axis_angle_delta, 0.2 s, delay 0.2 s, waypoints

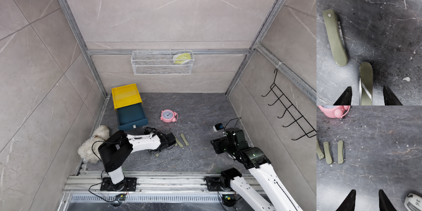R 189 -253 168, 62 17 -77, 26 -97 0, 33. L 208 111 36, 33 26 -91, 62 -79 0, 44. Camera -135 70 875, 65 1 -76, 0 -100 -1

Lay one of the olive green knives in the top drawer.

right position: 0.0 -0.1 -0.1; rotation: -0.41 0.42 -0.81 0.6; gripper: 3.3
left position: 0.4 0.8 -2.1; rotation: 0.59 0.11 -0.80 1.5; gripper: 4.3
